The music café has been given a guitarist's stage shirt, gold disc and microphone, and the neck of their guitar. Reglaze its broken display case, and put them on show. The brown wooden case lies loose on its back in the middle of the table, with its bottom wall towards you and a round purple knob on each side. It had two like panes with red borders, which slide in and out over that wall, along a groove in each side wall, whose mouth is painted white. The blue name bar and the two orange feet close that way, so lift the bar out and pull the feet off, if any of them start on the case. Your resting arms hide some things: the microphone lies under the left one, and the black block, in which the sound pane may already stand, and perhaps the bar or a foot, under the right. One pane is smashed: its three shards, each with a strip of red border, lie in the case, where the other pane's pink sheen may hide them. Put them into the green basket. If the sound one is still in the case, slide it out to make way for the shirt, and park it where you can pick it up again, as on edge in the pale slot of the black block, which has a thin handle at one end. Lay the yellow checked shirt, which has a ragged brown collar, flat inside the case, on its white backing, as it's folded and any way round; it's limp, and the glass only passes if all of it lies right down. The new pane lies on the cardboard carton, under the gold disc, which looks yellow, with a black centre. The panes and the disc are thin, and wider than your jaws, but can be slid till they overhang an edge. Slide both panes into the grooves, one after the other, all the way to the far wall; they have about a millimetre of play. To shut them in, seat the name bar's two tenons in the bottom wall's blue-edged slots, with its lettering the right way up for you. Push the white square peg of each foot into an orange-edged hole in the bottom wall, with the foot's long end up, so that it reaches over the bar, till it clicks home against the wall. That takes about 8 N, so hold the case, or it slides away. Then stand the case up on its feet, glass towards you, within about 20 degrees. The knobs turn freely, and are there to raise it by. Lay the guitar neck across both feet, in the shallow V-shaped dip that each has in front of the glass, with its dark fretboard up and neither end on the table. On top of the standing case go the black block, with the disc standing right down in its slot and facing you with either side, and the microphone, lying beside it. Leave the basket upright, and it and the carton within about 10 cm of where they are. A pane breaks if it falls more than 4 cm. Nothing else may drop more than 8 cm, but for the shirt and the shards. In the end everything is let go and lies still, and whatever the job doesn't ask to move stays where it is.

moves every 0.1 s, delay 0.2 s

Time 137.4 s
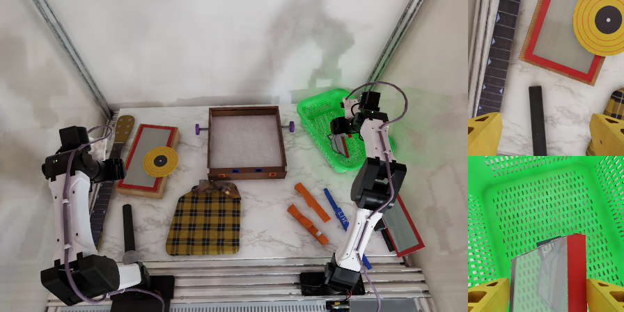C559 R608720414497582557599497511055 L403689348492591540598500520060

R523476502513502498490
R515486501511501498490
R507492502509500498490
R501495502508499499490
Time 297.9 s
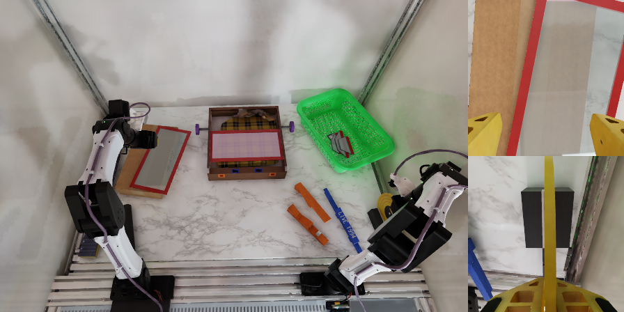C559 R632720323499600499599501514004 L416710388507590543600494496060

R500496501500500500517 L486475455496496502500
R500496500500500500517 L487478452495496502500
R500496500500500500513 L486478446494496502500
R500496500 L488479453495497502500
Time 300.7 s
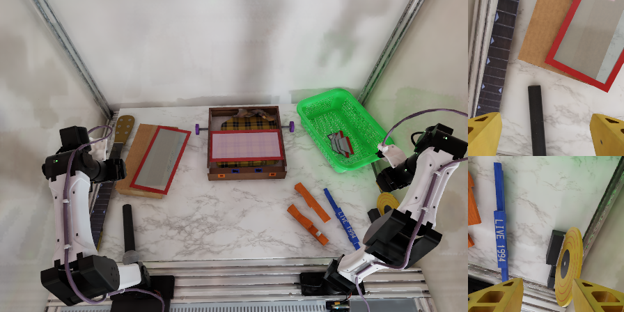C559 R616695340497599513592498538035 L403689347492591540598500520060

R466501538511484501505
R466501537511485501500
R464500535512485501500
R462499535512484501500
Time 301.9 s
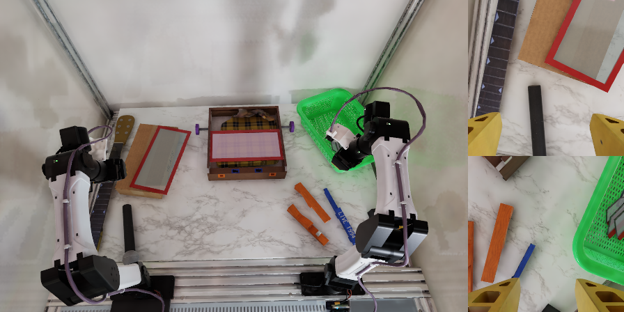C559 R583692362485594530567487573040 L403689347492591540598500520060

R461498528512485500500
R467500525510487501500
R468499525510488501505
R466499527511487501505
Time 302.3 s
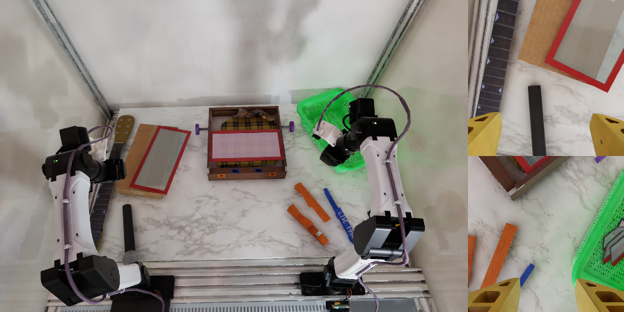C559 R573690366481592534558482580040 L403689347492591540598500520060

R460498531513485500500
R466499528511487500500
R466500530512488500500
R464500532512488500500
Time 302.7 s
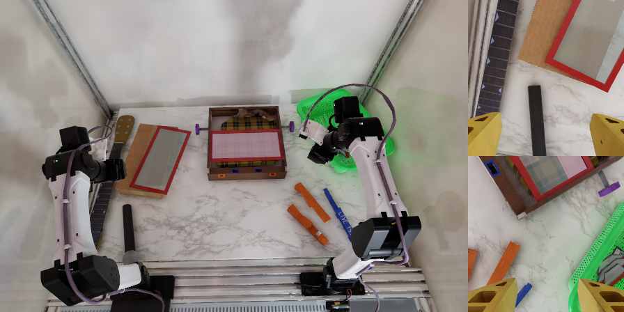C559 R563689368477590538548477585044 L403689347492591540598500520060

R456500535514485500500
R464501532511488500500
R465501533512488500500
R462499533513488501500
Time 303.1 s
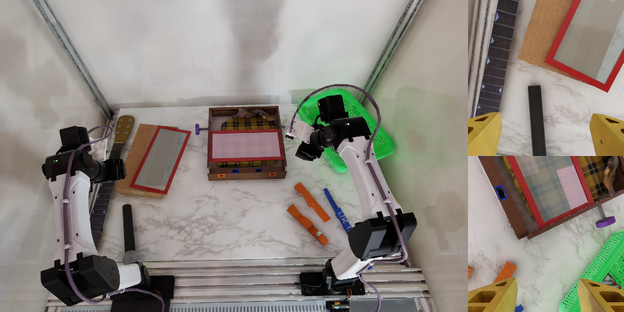C559 R552688371472587541537470588044 L403690347492591540598500520060

R453499534515486501500
R460500530513488501500
R460501531513488501500
R459500532514488501500
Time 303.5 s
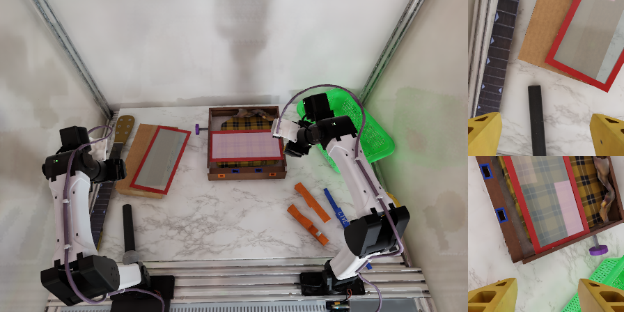C559 R541687375467584544526464589044 L403690347492591540598500520060

R451500533516486501500
R458502529514488501500
R458502529514488501500
R456502530515488502500
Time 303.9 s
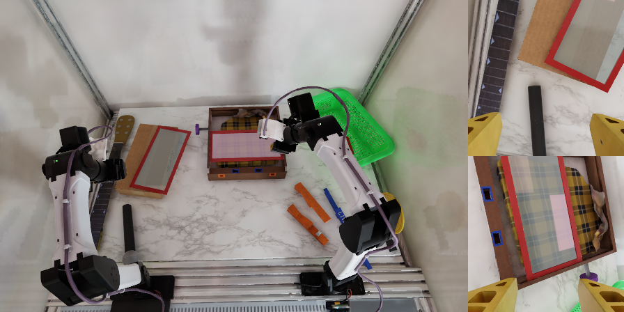C559 R528687378460580546514456589044 L403689348492591540598500520060

R449502531516486502500
R457503527514488502500
R456503527515488502505
R454503526516487503505
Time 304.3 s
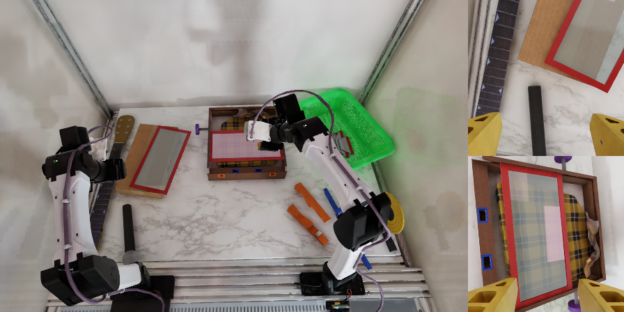C559 R517688381455576547504449586044 L403689348492591540598500520060

R445505526517485503500
R455505524514488503500
R454506523514487504500
R453506522515486504500
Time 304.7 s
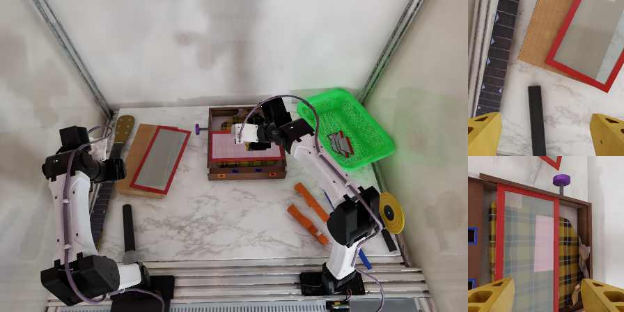C559 R508690383450572548496443582048 L403689348492591540598500520060

R446507521517484504500
R440511518517482504500
R440514517518482504500
R443513517518482505500
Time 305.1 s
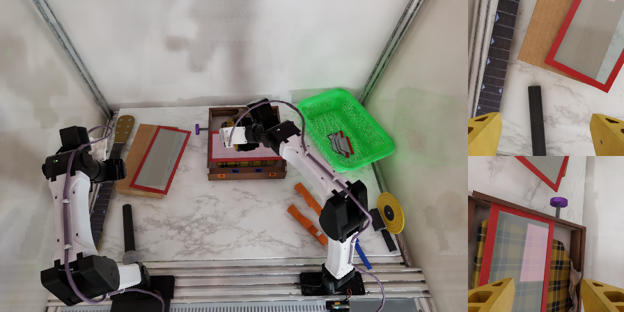C559 R495693385443568547484436575048 L403689348492591540598500520060

R444514515518482505500
R444515513519482506500
R446515511518483506500
R446518508518482506505
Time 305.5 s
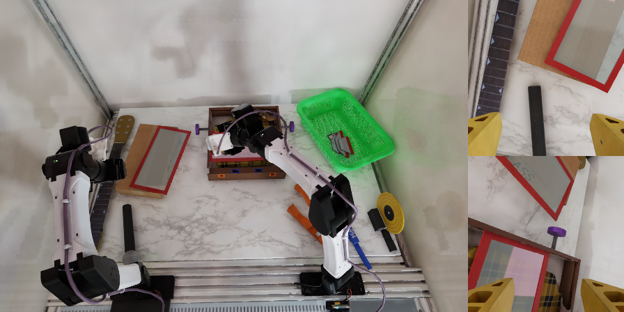C559 R482699386435563543474428564048 L403689348492591540598500520060

R447523506518481506505
R451523506518482506500
R452526503518482506500
R453527499518482506500
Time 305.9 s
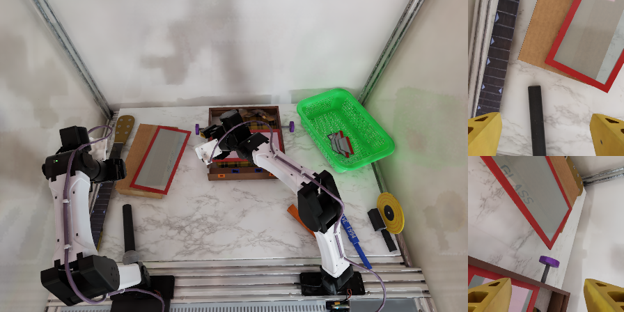C559 R470705385428557539466421551053 L403689348492591540598500520060

R456527498517482506500
R458533494516482505500
R462536492515483504500
R466536492514484504500
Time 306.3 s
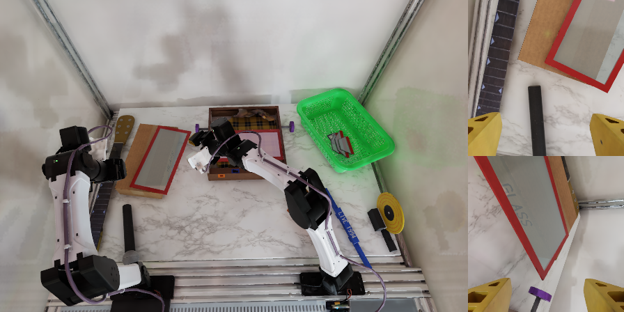C559 R460712383421551533460416536053 L403689348492591540598500520060

R473528494511488504500
R478527494510490504500
R481527495509491504500
R482529494508491503500
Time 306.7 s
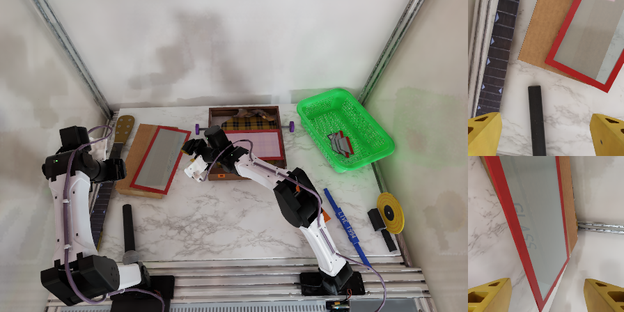C559 R453718381417549528457413525053 L403689348492591540598500520060

R484534493506492502500
R486535493504493501500
R487532494504493502500
R488530494504494502500
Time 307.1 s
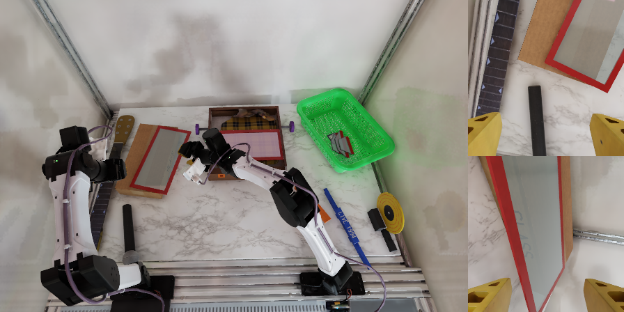C559 R450721380415546525457412518053 L403689348492591540598500520060

R488529494504494502500
R488529493504494502500
R488529493504495502500
R490527495503495501500
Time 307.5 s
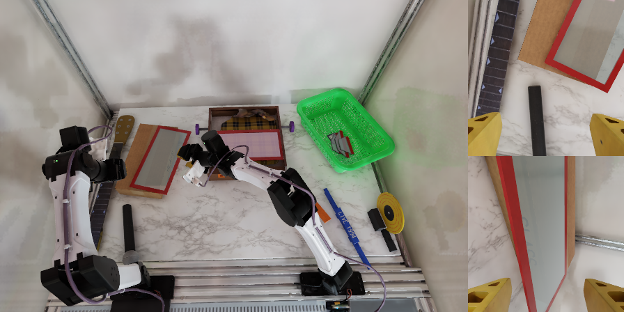C559 R449723379414546524457411515053 L403689348492591540598500520060

R492526496502496501500
R493525496502497501500
R493523497502497501500
R494523497502497502500
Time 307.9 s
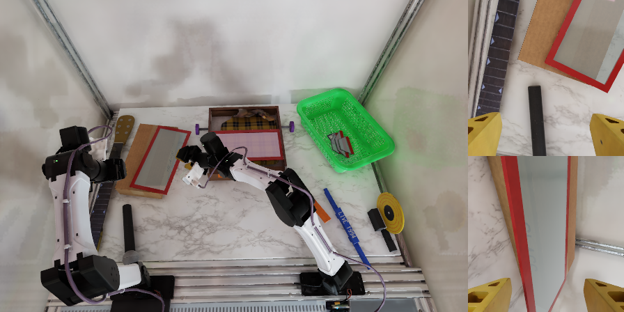C559 R448724378414546523456411514053 L403689348492591540598500520060

R494521497501498501500
R496513498
R497501500502499502500
hold
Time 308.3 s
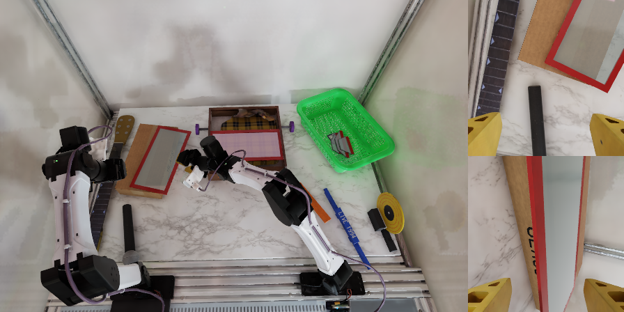C559 R447730377413546521456411513053 L403689348492591540598500520060

R501498502
R501499502
R501499502
R501500502
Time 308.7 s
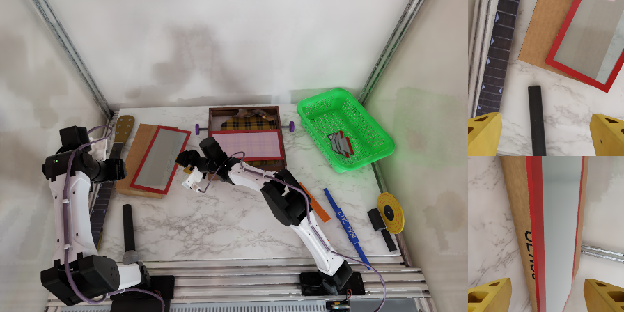C559 R446730377413544521457410511053 L403689348492591540598500520060

R501500501
R497504503
R493508504499501499500
R489509505
R487510506
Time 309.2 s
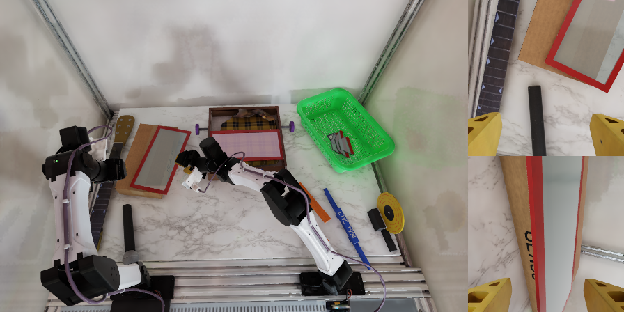C559 R446730377413544521458410511053 L403689348492591540598500520060

R486510504498502498500
R486509504498502498500
R485502504499502498500
R486498504499503499500
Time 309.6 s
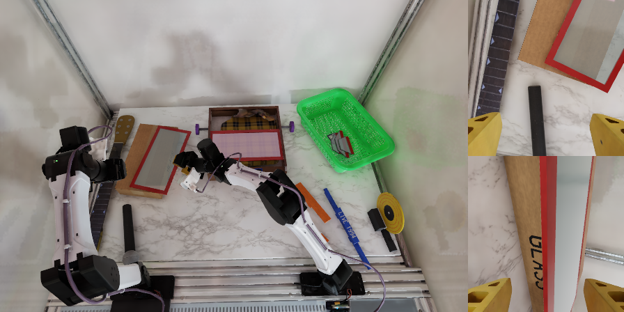C559 R442735379412544520457410510053 L403689348492591540598500520060

R488497504499503499500
R490499504498503498500
R490501504498503498500
R491501504498504498500
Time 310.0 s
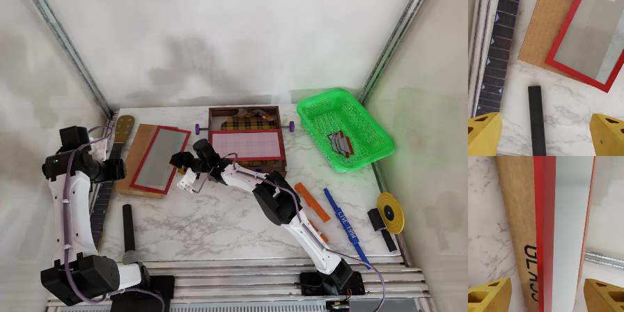C559 R439735379412543519458409509053 L403689348492591540598500520060

R492501503498504498500
R494499502498504498500
R496498502498504498500
R498497503498504498500
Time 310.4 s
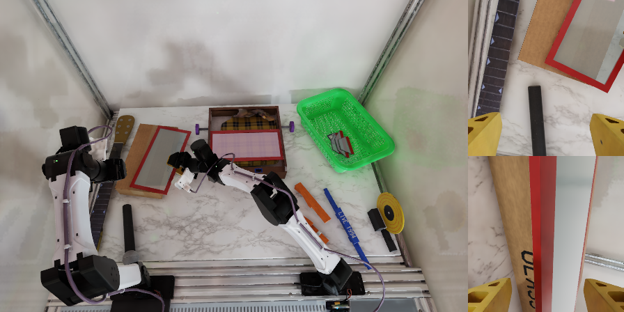C559 R436736380411542519459409508053 L403689348492591540598500520060

R499497504498504498500
R499496503498504498500
R498497503498504498500
R498497502498503498500
hold
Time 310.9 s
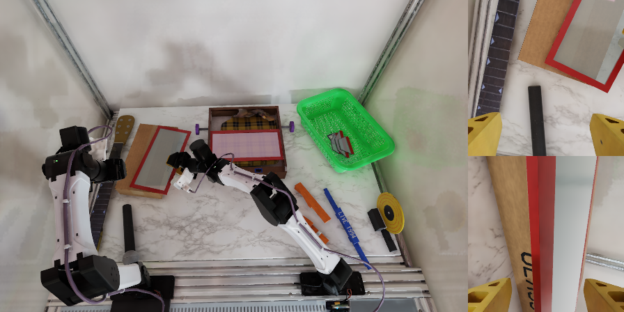C559 R436736380412543520458410509053 L403689348492591540598500520060

R500502500
R501505500
R501503500
hold
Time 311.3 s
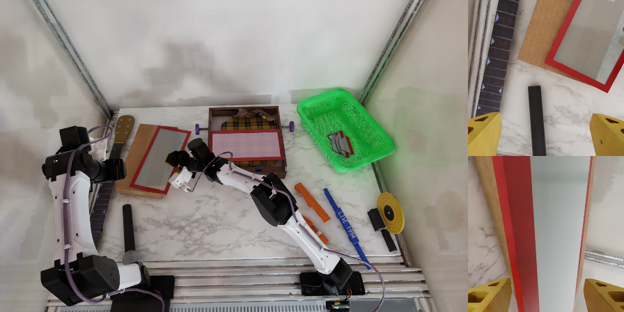C559 R436735380413544521457410511053 L403689348492591540598500520060

R500498501
R500497501
R500497501
R500497501
R500497501
R500497501
R500497501
R500497500
R500497501
R500498501
R500498500
R500498500
R499498500
R497485500502499504489
R495472500502499506489
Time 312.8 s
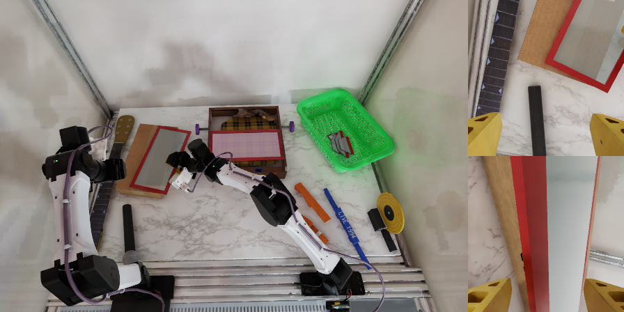C559 R436736380413545521456411512053 L403689348492591540598500520060

R495466501503499509484
R494461502505499511490
R495460501505499513486
R497462499505499513491
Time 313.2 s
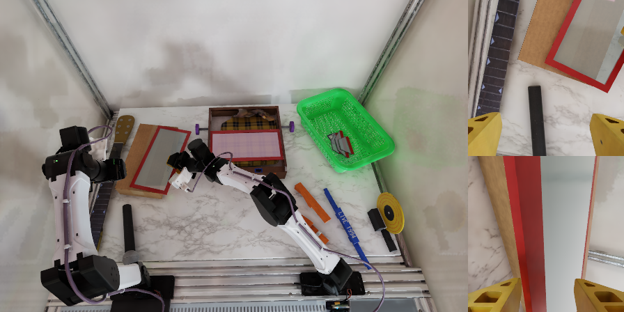C559 R435735380412543522459410511033 L403689348492591540598500520060

R499465498505499513485
R499462498505498514489
R498457498505498514486
R498455498505498514491
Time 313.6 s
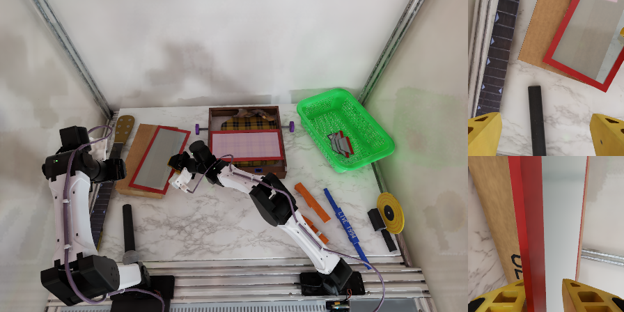C559 R435735380410538522464407510016 L403689348492591540598500520060

R501465498502499510489
R505487497498500503495
R506496496497500500500
R506496496496500499500
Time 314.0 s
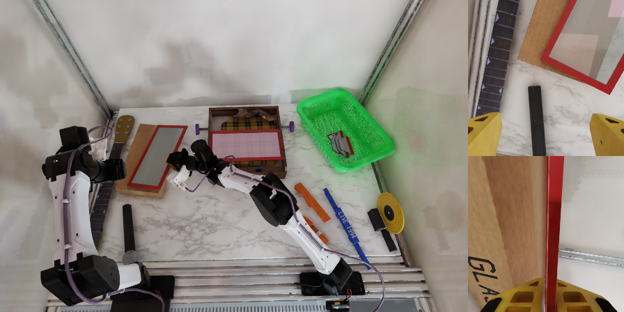C559 R433727381406526523475403504004 L403689348492591540598500520060

R505484496497500500500
R505472496498500501498
R505457499500501507498
R505441500502502512498
R509430499502507515498
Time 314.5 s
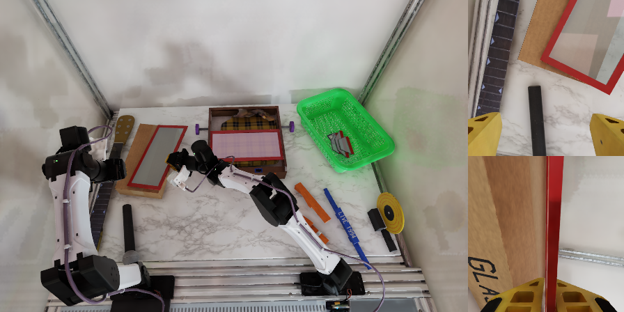C559 R433727380406526523475403505004 L403689348492591540598500520060

R512420498504512516498
R510423500505511515498
R507427505508509514498
R509428493508511512498
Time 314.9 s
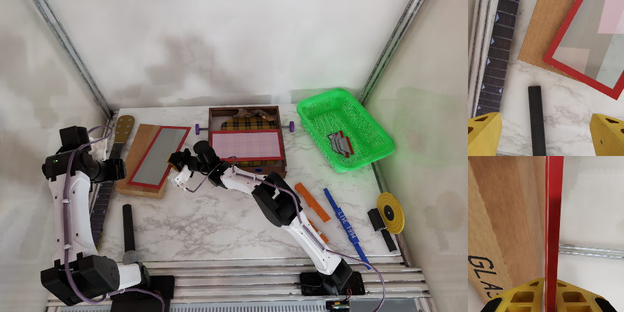C559 R436723380407524526478403511003 L403689348492591540598500520060

R516430480506514508498
R514433480505512508498
R506430489508508510498
R509431491508510510498
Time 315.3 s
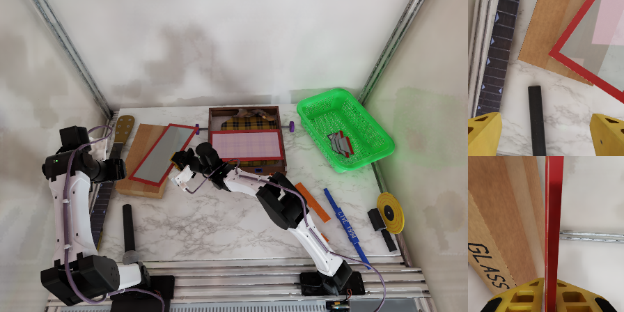C559 R440718376410526535478404515003 L403689348492591540598500520060

R521438486506515509498
R531438480506520508498
R529431476507520510498
R519429486509515512498
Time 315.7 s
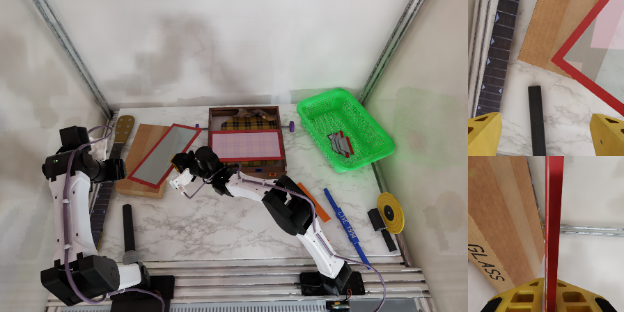C559 R443714372413527542478404517003 L403689348492591540598500520060

R524432489510518514498
R534440489510521513498
R539448486508522512498
R540446484509523513498
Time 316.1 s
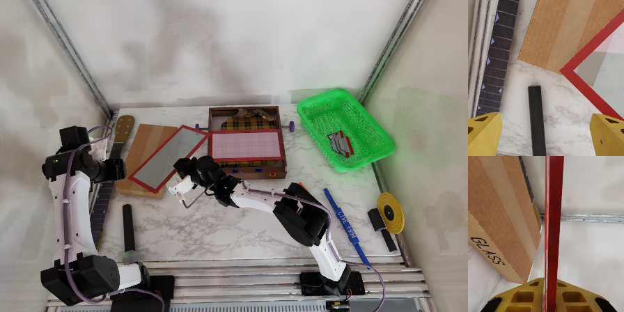C559 R448707365419526553480404518003 L403689348492591540598500520060

R541442484510524516498
R540444488511523516498
R544449489511525516498
R547455489511526516498
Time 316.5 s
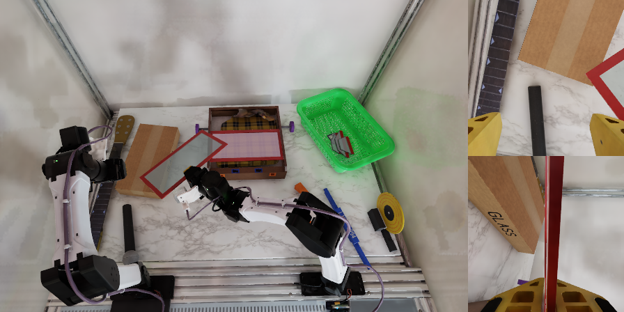C559 R460706357432526568482403519003 L403689348492591540598500520060

R545459490509524516498
R546464490509524516498
R548466490510525517498
R547468491510524516498
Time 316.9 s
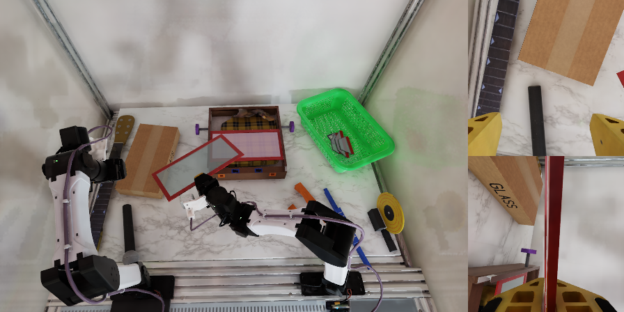C559 R470706352445522581486402517003 L403689348492591540598500520060

R547474490509525515498
R548477489509525515498
R548479489509525515498
R549485488509524513498
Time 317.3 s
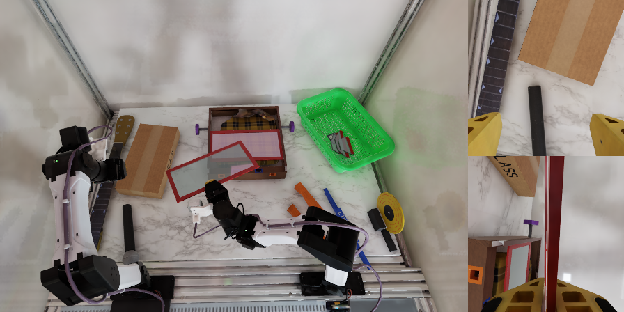C559 R480709349460517590490402514003 L403689348492591540598500520060

R549489488508524513498
R549497487508524511498
R539495491506519510498
R537502491506519509498
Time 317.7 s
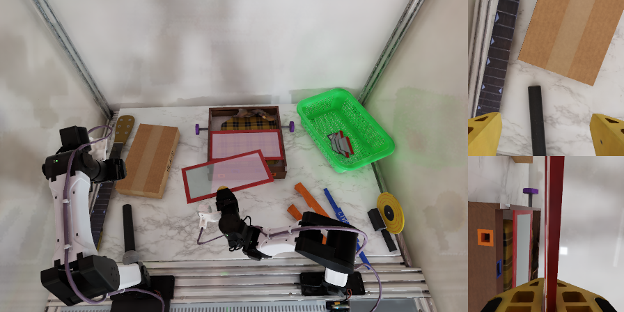C559 R489712345474512596494401511003 L403689348492591540598500520060

R537509490505518507498
R538516488505518505498
R535513489504516504498
R525509495503511504498
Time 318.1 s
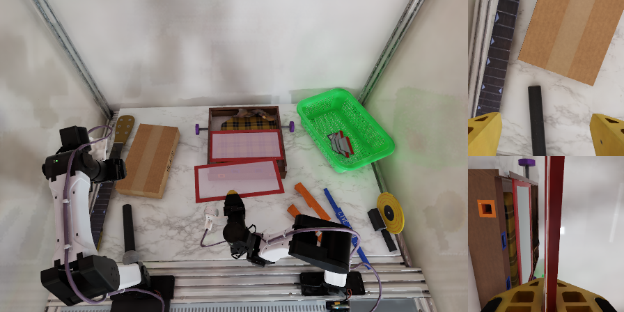C559 R498716342489507599497400507003 L403689348492591540598500520060

R516505499502507504498
R510507501502503503498
R510507501501503502498
R510505502501503502498
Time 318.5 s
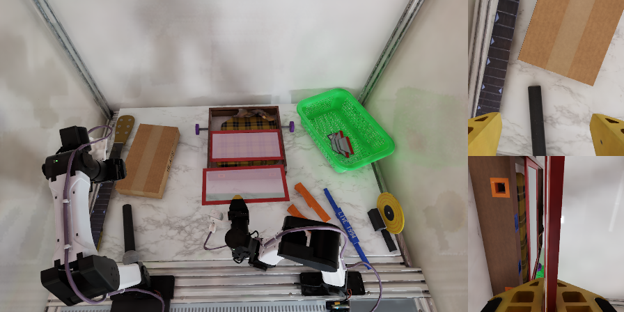C559 R501721341494506600497400506003 L403689348492591540598500520060

R510503502501502502498
R510504503501503502498
R510506504
R509506504501502500498
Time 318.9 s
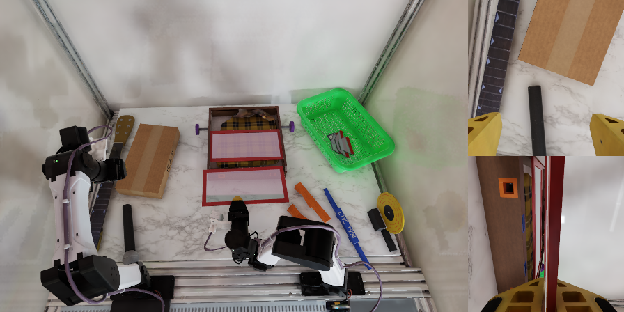C559 R501723342494506600496400506003 L403689348492591540598500520060

R508503503
R508499502
R507497501
R507496501
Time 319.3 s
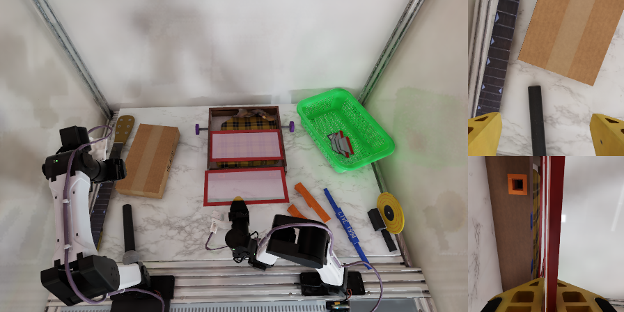C559 R502726343495507600495400507003 L403689348492591540598500520060

R508497500
R508497500
R508497500
R507498500
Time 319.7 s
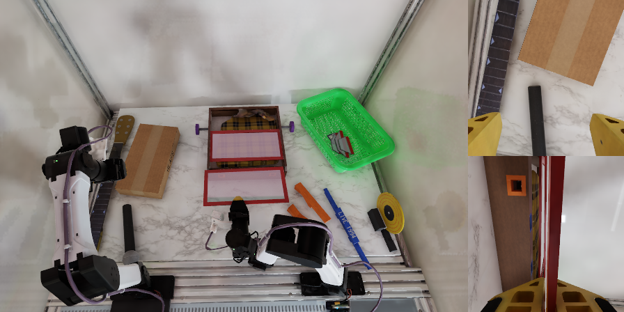C559 R502726343495506600496400506003 L403689348492591540598500520060

R506498500
R504498500
R503498500
R502498500
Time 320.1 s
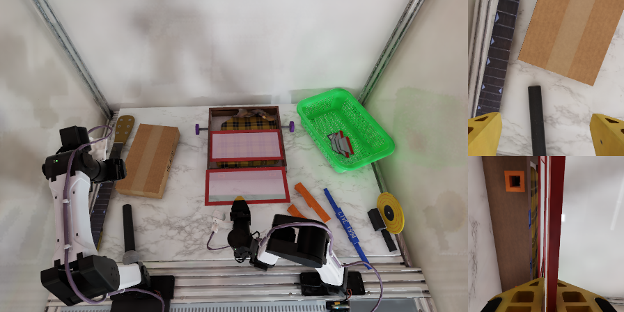C559 R503726343495506600496400506003 L403689348492591540598500520060

R501498500
R501498500
R501498500
R501498500
R501498500
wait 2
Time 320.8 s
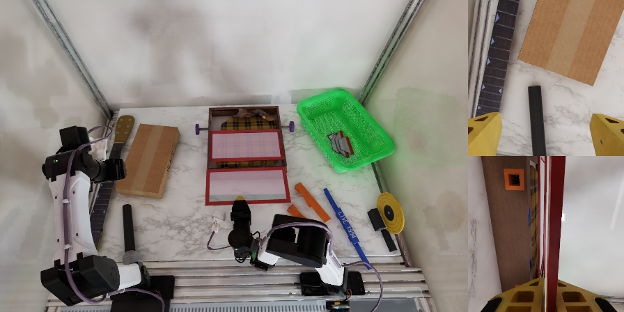C559 R503726343496506600496400506003 L403689348492591540598500520060

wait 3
R500501500500500501498
R501503501
R501505501
R502508501500501500498
R502509501
R502510501
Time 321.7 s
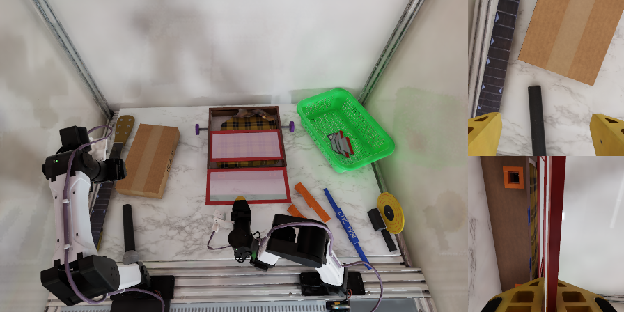C559 R504725343496505600497400505003 L403689348492591540598500520060

R501510501
R501510500
R501510500
R501510500
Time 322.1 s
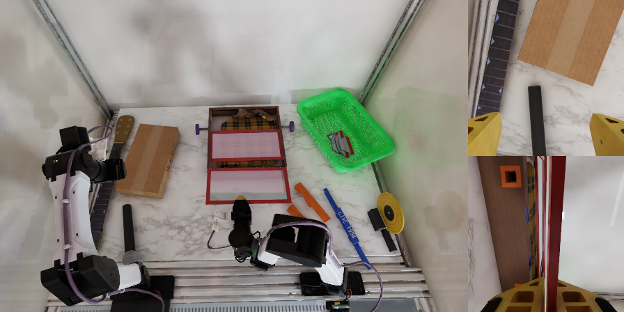C559 R504725343497505600498400505003 L403689348492591540598500520060

R500509500
R500505500
hold
hold
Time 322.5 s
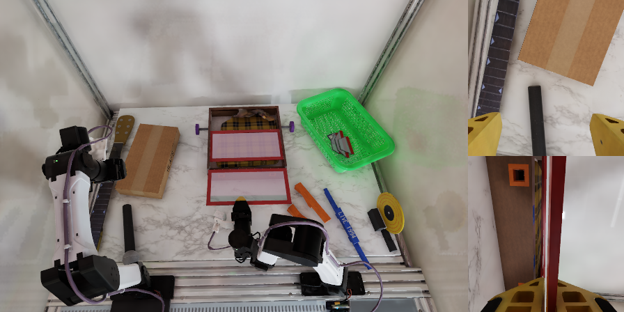C559 R504728343497506600496400506003 L403689348492591540598500520060

hold
hold
hold
R500502500
